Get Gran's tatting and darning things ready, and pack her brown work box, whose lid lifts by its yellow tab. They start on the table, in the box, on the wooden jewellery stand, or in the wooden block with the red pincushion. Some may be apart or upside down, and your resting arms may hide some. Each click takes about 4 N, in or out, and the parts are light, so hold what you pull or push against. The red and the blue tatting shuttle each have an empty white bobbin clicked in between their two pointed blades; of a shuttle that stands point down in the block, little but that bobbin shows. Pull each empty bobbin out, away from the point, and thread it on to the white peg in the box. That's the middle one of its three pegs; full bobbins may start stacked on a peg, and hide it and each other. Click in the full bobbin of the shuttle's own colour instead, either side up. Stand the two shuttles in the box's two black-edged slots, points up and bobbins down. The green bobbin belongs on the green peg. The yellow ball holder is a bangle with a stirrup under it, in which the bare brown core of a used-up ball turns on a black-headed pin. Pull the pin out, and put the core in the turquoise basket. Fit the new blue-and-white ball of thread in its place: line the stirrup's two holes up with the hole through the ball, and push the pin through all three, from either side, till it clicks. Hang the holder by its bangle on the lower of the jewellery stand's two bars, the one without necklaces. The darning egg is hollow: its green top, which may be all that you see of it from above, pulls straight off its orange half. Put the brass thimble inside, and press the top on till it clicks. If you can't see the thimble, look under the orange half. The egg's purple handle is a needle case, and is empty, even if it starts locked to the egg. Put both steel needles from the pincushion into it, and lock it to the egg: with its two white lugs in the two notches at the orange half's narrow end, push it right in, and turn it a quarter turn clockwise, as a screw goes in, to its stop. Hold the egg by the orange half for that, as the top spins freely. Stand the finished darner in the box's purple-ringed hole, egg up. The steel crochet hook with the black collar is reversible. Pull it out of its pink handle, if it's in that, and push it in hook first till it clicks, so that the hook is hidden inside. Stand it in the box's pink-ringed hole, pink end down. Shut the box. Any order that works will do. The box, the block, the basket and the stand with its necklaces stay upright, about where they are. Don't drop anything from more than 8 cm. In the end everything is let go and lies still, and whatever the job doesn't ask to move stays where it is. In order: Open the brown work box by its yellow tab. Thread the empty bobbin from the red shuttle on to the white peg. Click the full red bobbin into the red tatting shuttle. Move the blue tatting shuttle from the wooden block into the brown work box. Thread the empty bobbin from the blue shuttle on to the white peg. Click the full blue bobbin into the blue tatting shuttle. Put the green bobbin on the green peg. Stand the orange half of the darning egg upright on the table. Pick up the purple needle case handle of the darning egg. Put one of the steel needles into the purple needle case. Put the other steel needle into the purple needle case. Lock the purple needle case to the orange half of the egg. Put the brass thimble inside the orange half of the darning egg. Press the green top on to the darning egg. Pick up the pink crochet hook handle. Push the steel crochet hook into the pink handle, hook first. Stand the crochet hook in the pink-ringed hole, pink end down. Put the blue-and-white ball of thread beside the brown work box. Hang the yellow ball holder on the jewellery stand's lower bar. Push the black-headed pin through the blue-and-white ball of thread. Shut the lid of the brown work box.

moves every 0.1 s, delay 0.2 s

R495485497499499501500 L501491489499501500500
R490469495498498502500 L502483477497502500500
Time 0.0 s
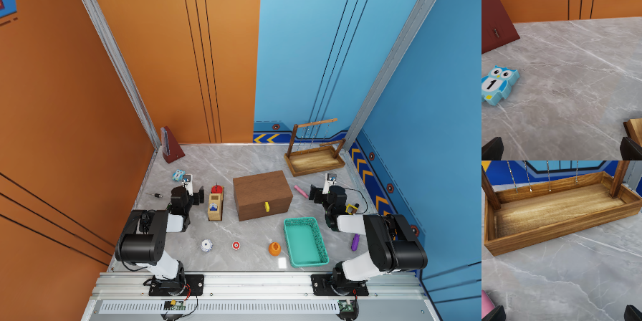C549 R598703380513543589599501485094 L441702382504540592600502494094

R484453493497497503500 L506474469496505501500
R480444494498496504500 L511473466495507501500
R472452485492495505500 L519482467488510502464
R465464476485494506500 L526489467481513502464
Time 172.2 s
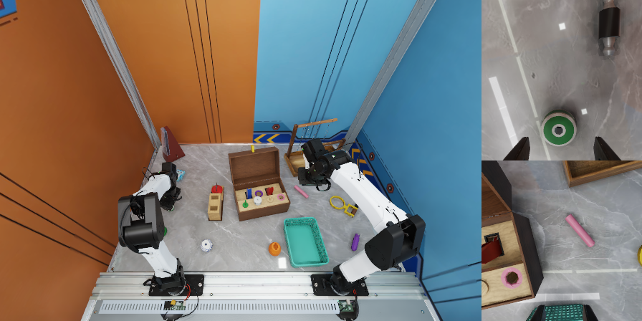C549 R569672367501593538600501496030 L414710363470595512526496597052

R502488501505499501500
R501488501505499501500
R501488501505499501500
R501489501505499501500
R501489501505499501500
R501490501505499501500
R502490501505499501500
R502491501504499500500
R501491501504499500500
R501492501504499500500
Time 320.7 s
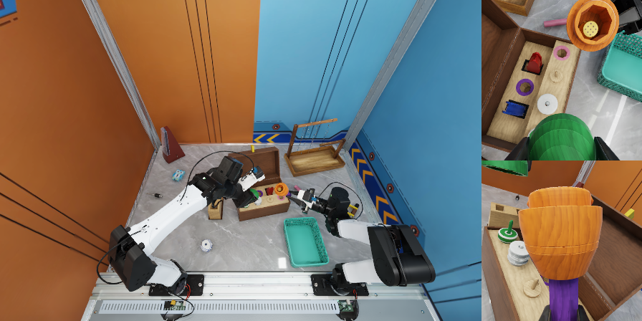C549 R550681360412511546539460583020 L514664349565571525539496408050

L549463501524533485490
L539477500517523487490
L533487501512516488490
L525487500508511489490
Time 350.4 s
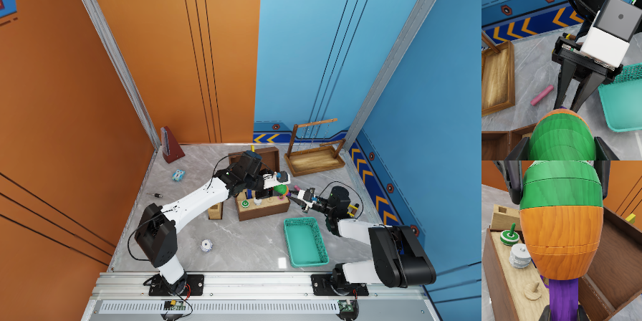C549 R549680360411510544537459583020 L539661353584553511497525403050

R490463489520490502490 L491553496489497515490
R494472493515493501490 L493539498492497511490
R498482497510496501490 L495526500494498507490
R501491500505499500490 L497512501497499503490
R504500504501502500490 L499499502500499500490
R504499503
R503499503
R502499502
R502499502
R502499502
R502499502
R502499502
R503499503
R503499503
R502499502
R501499502
R501499502
R502499502
R502498502
R502498502
R501498501
R501499501
R501498501
R502498502
R502498502
R501498501
R501498501
R501498501
R502498502
R502498502
R501499501501501500520
R501498501501501500520
R501499501501501500517
L501497499
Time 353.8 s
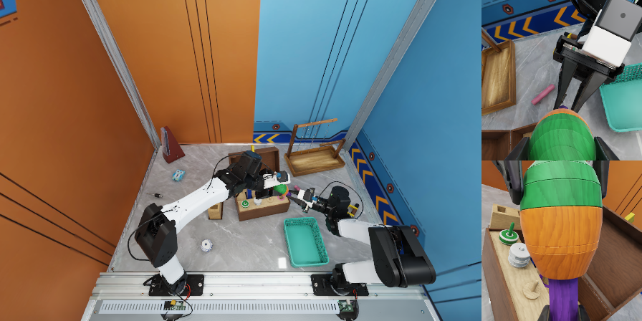C549 R550680360411510545537458583030 L539662354584553512498525403050

R505501499 L502495498
R508501498 L502494498500502498490
R520501491 L496492501497497500490
R530501484497501499500 L489490503493492503490
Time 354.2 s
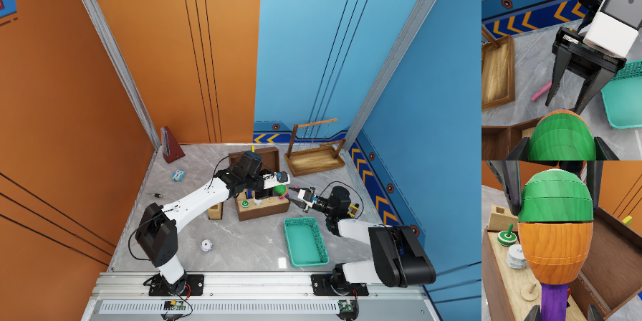C549 R550679360411509545537457582038 L539663354583555512499524403050

R533513489489505498500 L477485507486482508490
R529526495481509498500 L465482512480473513490
R528545509469516496513 L453484519475463518490
R533554520461523494513 L446493522472456522490
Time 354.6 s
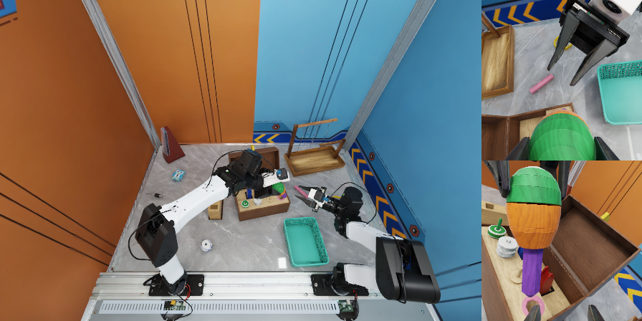C549 R560676360415509552543456579038 L536660355579559515506517402050

R541558530456529489507 L451517525471456524490
R547565533451532486500 L458536526472457524490
R546569527451530484500 L475555527477465521490
R543569519452527482500 L489561528483471518490
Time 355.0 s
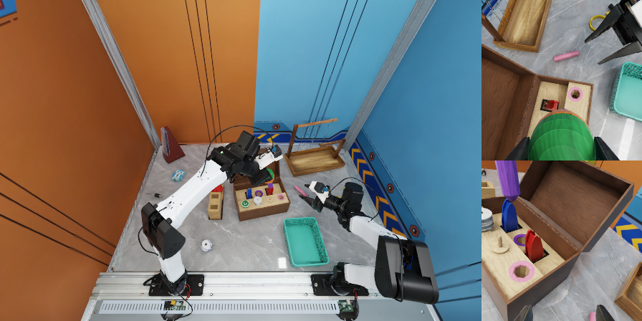C549 R569686368428530562558478579051 L526653365560574529542501409050

R534561509459521484500 L496553523489480513490
R527553504465517486500 L499539519494485508490
R513545499475511490500 L498525511498491503490
R502539499483506494500 L499515506501495500490
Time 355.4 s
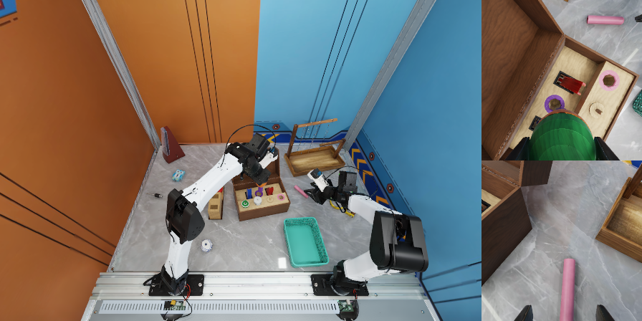C549 R582701378451563560575496566051 L523672374537589526565495424050

R499528495489503496500 L500509503502497499490
R499518495492502498500 L500504501
R501508497496501498500 L500495502503499499490
R500506497496500499500 L500493502503499499490
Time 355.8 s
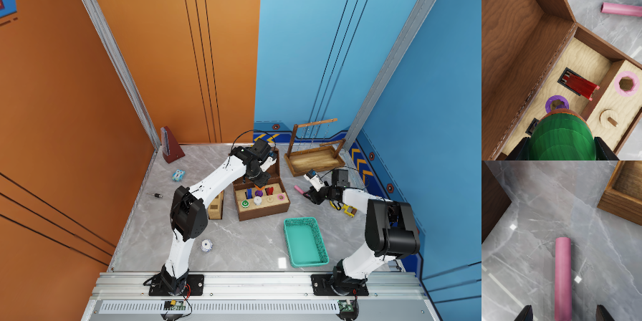C549 R583710379459575552579501562051 L523680375534591525569495428050

R500506497497500499500 L499494501
R499506496497500499500 L498494501
R499507496496500499500 L498494501
R499507495496499499500 L499494501
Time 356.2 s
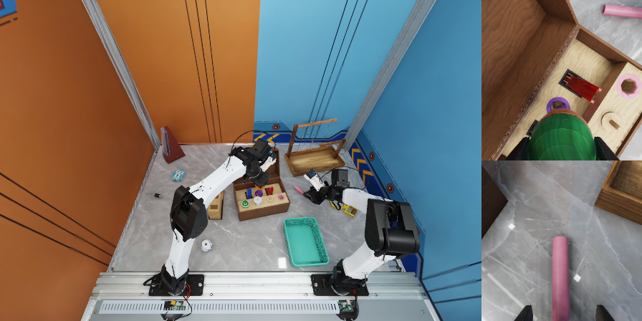C549 R583710379460575552579500561051 L523680375534590526570495428050

R499506495496499499500 L499494500
R499506495496499500500 L499494500
R499507495496499500500 L499494500
R499507495496499500500 L499494501
R499507495496499500500 L499494501
R499507495496499500500 L499494501
R499507495496499500500 L499494500
R499506495496499500500 L499494500
R499504495 L499494500
R499502497 L499494500
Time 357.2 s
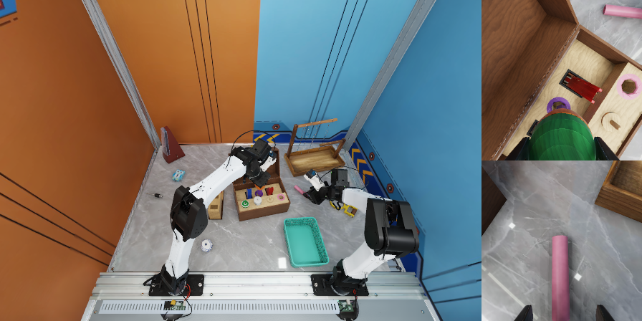C549 R583711379460576551579501561051 L523680376533590527570495429050

R499501498 L499494500
L499494500
L499494500
R499501498 L499494500
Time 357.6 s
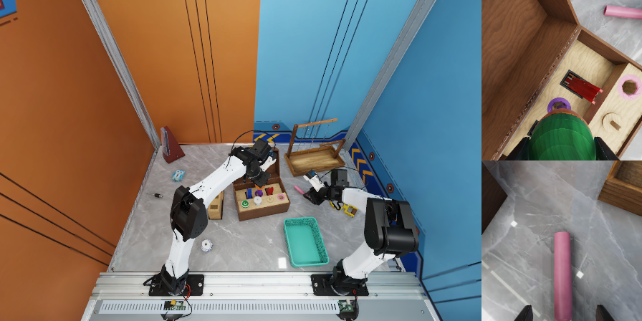C549 R583712379460577550579502561051 L523680376533590527570495429050

L499494499
L499494499
L499494499
L499497500500500502490
L500500502499500505490
L500500501499500505490
L500504500499501504490
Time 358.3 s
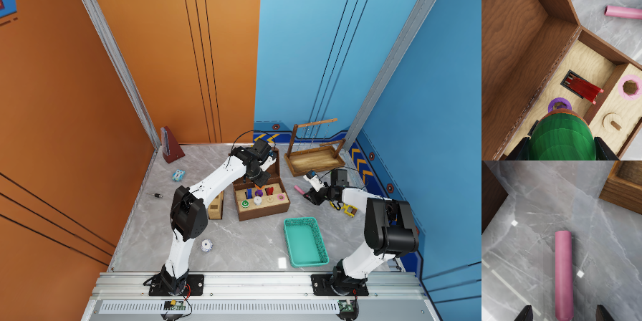C549 R583712378460577549579503561051 L523679376533590528570496429050

L497512496497501505490
L497513496496501505490
L497513497496501504490
L498512497497501504490
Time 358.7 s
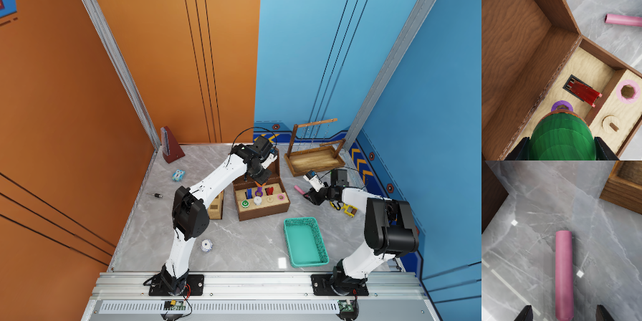C549 R583712378460577549579502561051 L523676377532590529570498429050

L499510498498501503490
L499509498498501503490
L499509498498501503490
L499510498498501503490
L499509498498501503490
L499510498498501503490
L499510498498501503490
L499510498497501503490
L499509498497501503490
L499509498497501503490
L500509498498501502490
L500509498498501502490
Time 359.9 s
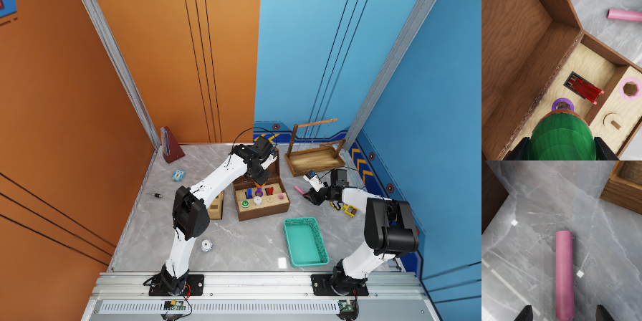C549 R583712378460577549579502561051 L523677377531591529571498429050

L500509498498501502490
L500509498498501502490
L500509498498501502490
L500509498498501502490
L500509498498501502490
L500509499
L500508499
L499506499
L499503498
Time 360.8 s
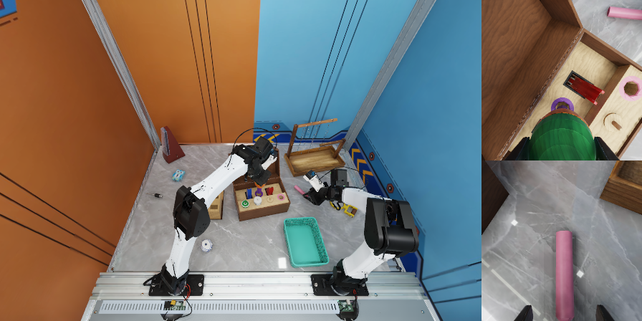C549 R583712378460577549579502561051 L523678377530591528570498429050

L499501498
L499501498
L499503500
L498505501500500500490
L498508501
L497509501
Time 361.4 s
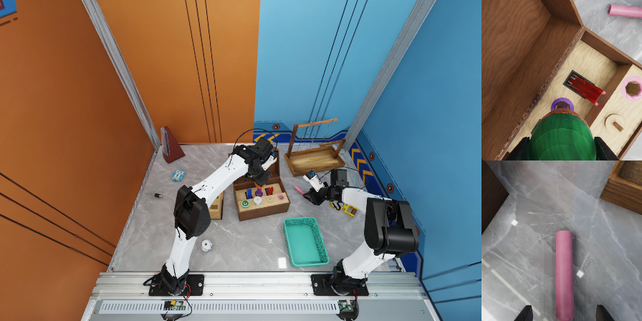C549 R583712378460577549579502561051 L523679377530591527570498429050

L498506502
L498503503
L499499502
L500496502503500498490
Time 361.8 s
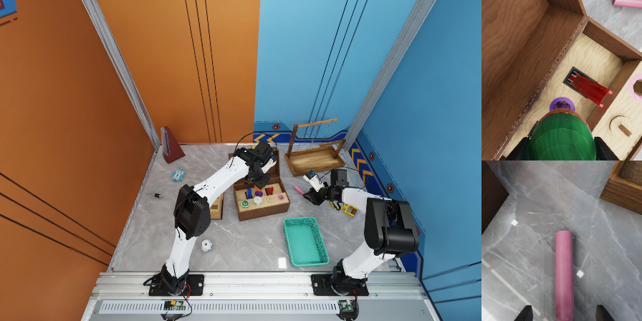C549 R583712378460577549579502561051 L523684376529592526570498429050

L500497502503500498490
L499497501503500498490
L500495502503500498490
L500494502503500498490
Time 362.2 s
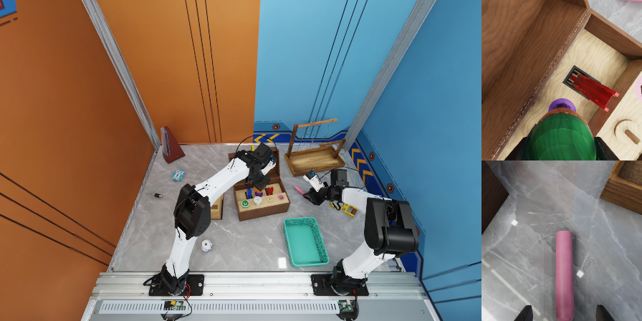C549 R583712378460577549579502561051 L523688376528593525570498429050

L499492502503500498490
L499494502503500498490
L499495503503500498490
L499494503503500498490
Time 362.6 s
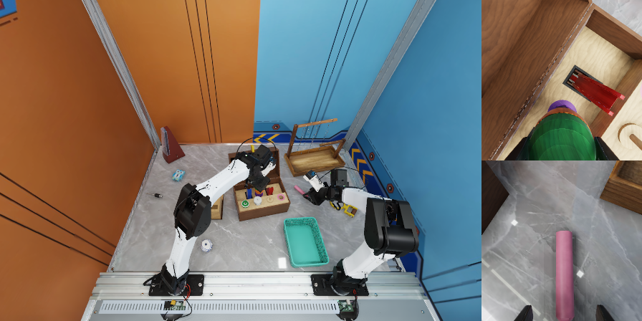C549 R583712378460577549579502561051 L523690376528593525570498429050

L498496501
L497498499
L495500497
L495500497
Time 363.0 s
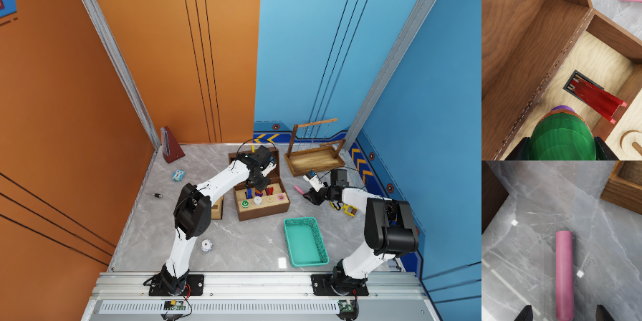C549 R583712378460577549579502561051 L523691377530592527570498429050

L495500498
L496500498
L495500498
L495500498
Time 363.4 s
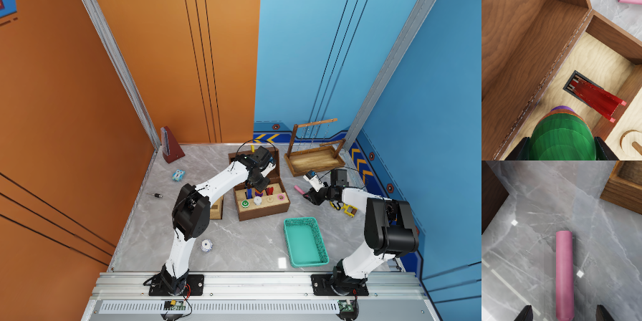C549 R583712378460577549579502561051 L523690377531591528570498429050

L495500498
L495500498
L496500498
L496500497
L496500498
L496500498
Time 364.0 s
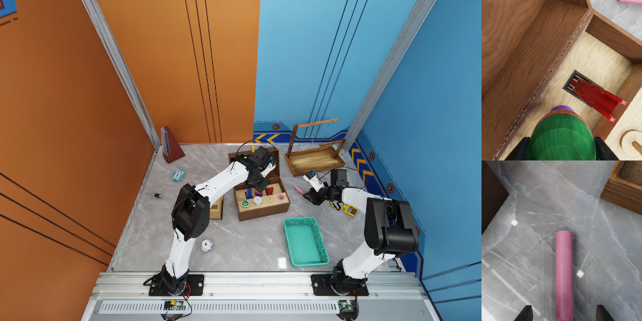C549 R583712378460577549579502561051 L523690377531591528570498429050

L496500498
L497500498
L497500498
L497500498
L497500498
L497500498
L497500498
L497500498
L497500498
L497500498
L497500498
L498500499
L498500499
L498500499
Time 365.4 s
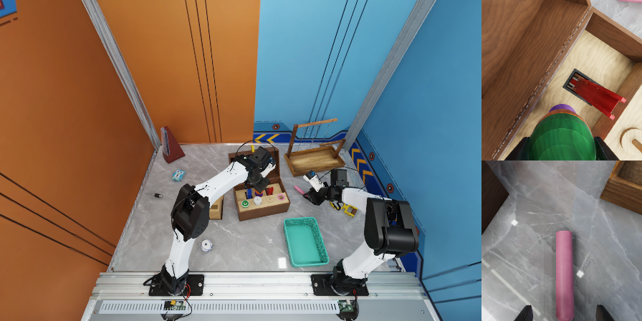C549 R583712378459577549579502561051 L523691376531591528570498429050

R497506504 L498500499499500501516
R494512508 L498500499499500501516
R492517512 L498500499499500501515
R493519515
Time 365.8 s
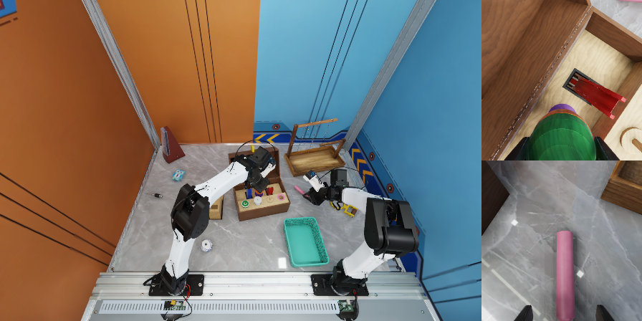C549 R583712378459577549579502562051 L523691376530591527570498429057

R497511514502502499500 L501496501
R501503513504503499500 L501494502
R504498511504503498480 L501480502
R505498509503503498480 L501466502
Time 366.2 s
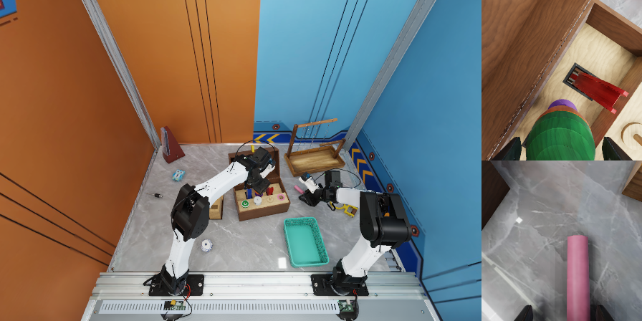C549 R579718379457578546577505563051 L522691375529592526570498429065

R505500507502503498460 L494460495501495499500
R504500506502503498469 L484466485500491500500
R504500506502502498484 L462481477498482502500
R505501505501502498484 L446484477499473502500
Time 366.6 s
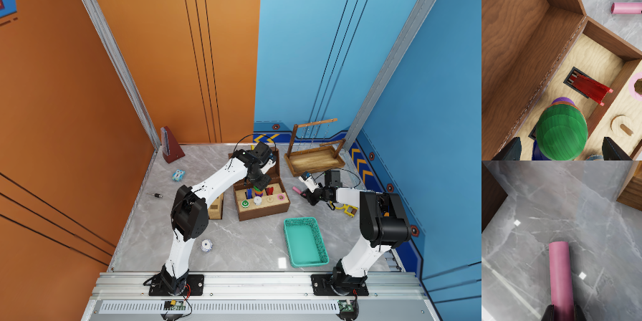C549 R579717380458577548578504563017 L521683375529592527571499429065

R505501505501502498484 L431490483501463501500
R505501505501502498490 L423494493503455501500
R504498505501502498490 L417503502504450501500
R505496505501502498490 L418507508506448501500
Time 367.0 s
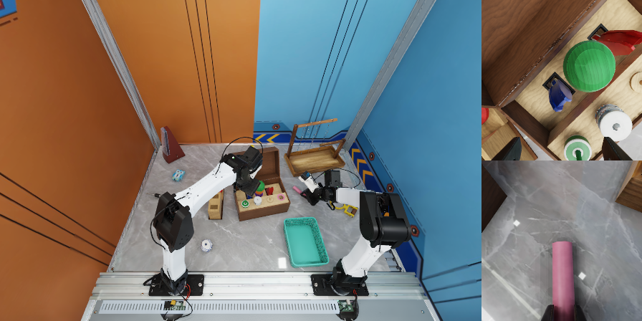C549 R579717381458577548578504563017 L504682366517594529585501448065

R505484505501502498490 L419510512508447501486
R505473505501502498490 L420511514510447501486
R505472505502502498490 L421511517512448502492
R505475507503502498490 L420512518513448503500
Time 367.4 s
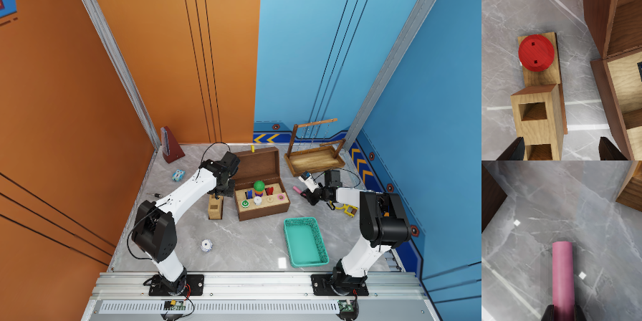C549 R579717380458577547578504562017 L477687366496594533600506495056

R504485505502502498490 L421512519515449504500
R504492504 L420513520516450505500
R505492505502502498490 L420515520516451506500
R505491507502502498490 L419519521516452508500
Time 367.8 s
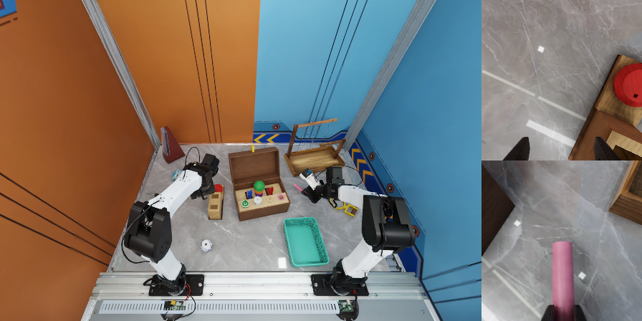C549 R579712381458577548578504562017 L454693368477592532591510540052

R505491508503502498490 L421523520515454509500
R505491508503502498490 L423524519514456510500
R505491508503502498490 L430519517514460510500
R505490508503502498490 L436514517515463510500
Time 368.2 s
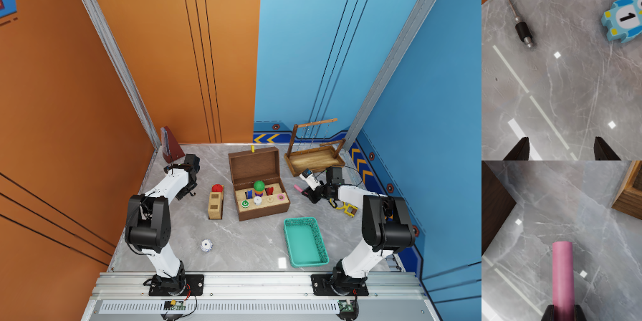C549 R579712380458578547578505562017 L425700373454586524557507582052

R505491508503502498490 L447508518515471509500
R505491508503502498490 L455505518513477509500
R505490508503502498490 L466508515510485507500
R505490509503502498490 L472511513507491506500
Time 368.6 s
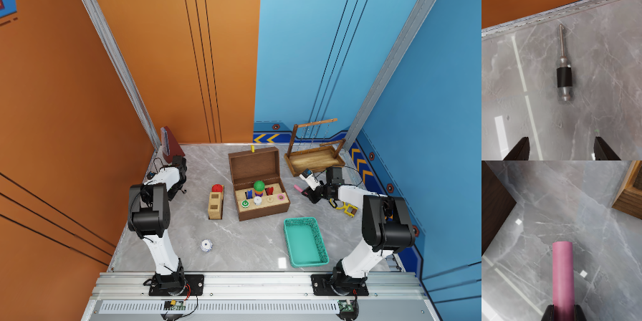C549 R579712380458578547578505562017 L408707375443581513528504596052

R505490509503502498490 L482507510505495504500
R505490509504502498490 L488504507503496504500
R505490509504502498490 L493502504501498503500
R505491509504502498490 L495502503500498503500
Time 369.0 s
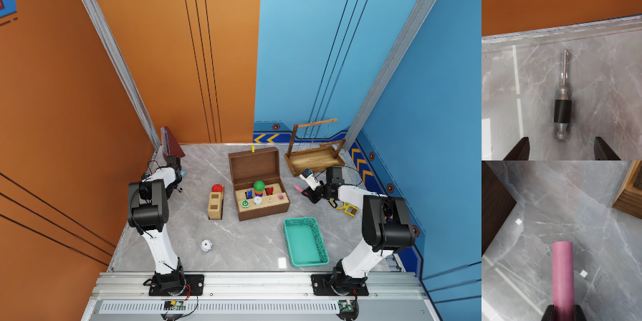C549 R579712380458578547578505562017 L400710378438578513517497599052

R505491508504502498490 L495502502500498503500
R505491509504502498490 L495502502500498503500
R505491509504502498490 L495502502500498503500
R505491509504502498490 L495502502500498503500
R505491509504502498490 L495502501500498502500
R505491509504502498490 L495502501500498502500
R504490508504502498490 L496502501
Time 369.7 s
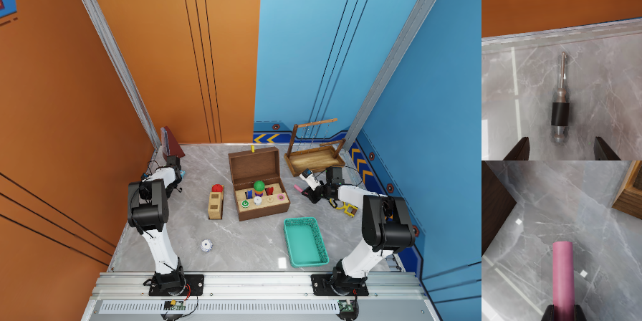C549 R579712380458578547578505562017 L400710378438577513516496599052

R503491508503502499490 L496501501
R502492507503501499490 L496501501
R502494505 L496501501
R501496503 L496501501
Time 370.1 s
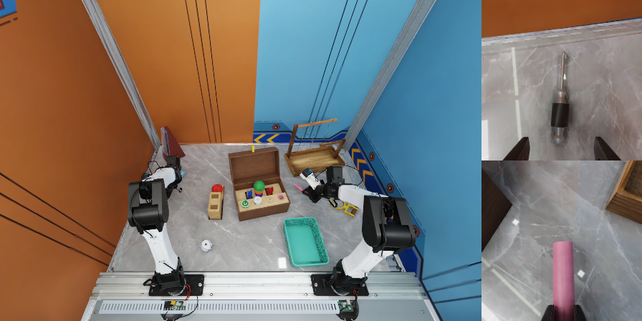C549 R580711381459578548579503562017 L399710378438577513516497599052

R501496503 L497501501
R501496503 L497500501
R501496503 L497499501
R501496503 L497499501
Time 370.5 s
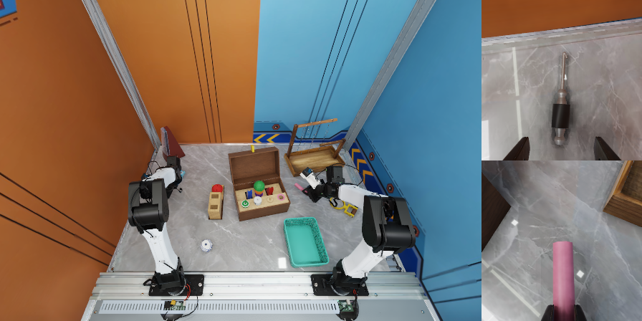C549 R580711381460578549579503561017 L399711378437577512516497599052

R501496503 L497499501
R501496503 L497499501
R501497502 L497499501
R500498501 L497499502
L498500502
L499499502
L500498502
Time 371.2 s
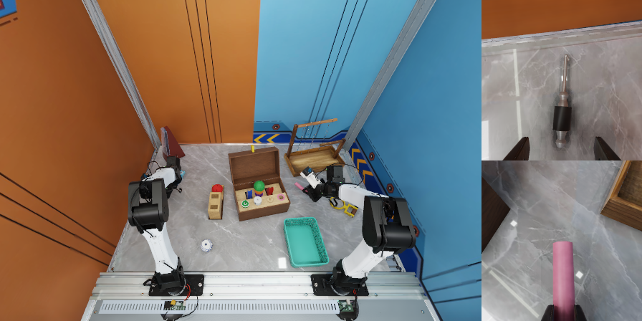C549 R580710382460577549579502561017 L399711378437577512515497599052

L500498502
L500498502
L500498502
L500498502
L500498502
L500498502
R489487495502497504490 L495504504500502501500
R477472490505493507490 L489510505500505501500
R462456484507488511490 L485516505500507501500
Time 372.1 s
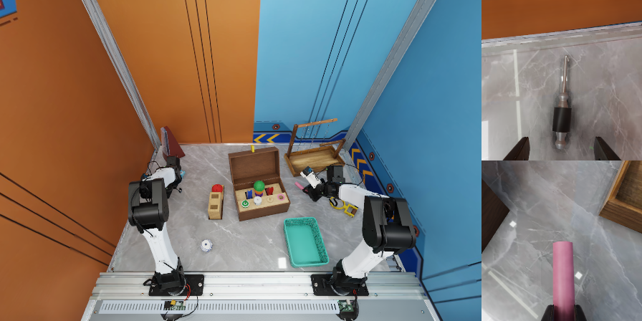C549 R580710382460577550579501561017 L398711378436576512515497599052

R451450477507484515490 L484520503499509500500
R443452470505480517490 L491518501498508499500
R439454466504478519490 L498514502498507499500
R437459465503476520490 L504509503499506498500
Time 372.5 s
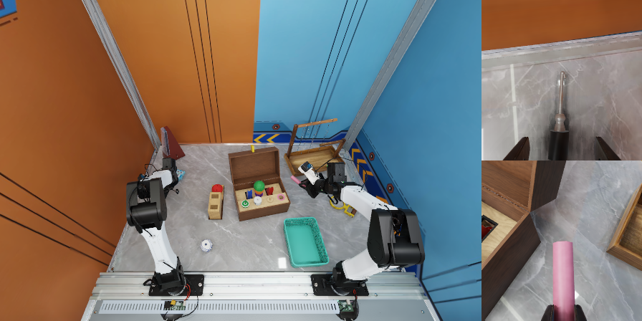C549 R570694381449566555572498569017 L393713379435575515518496598052

R436462465504475520490 L506509501498505498500
R442470469503476519490 L506509498498504497460
R447475473503477517490 L506510497497503497460
R456482477503480515490 L506510497497503497467
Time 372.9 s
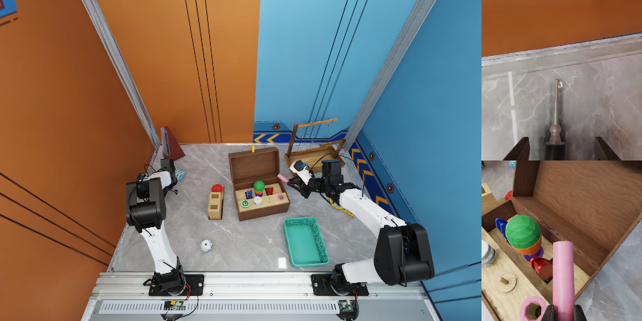C549 R551679372428551546555502584017 L392714381435574517520495598043

R461486479502481513490 L507510497497503497487
R475493485501487510490 L508512496497503496495
R486501491499492506490 L508512495497503496500
R494507495497496503490 L508511495497503496500
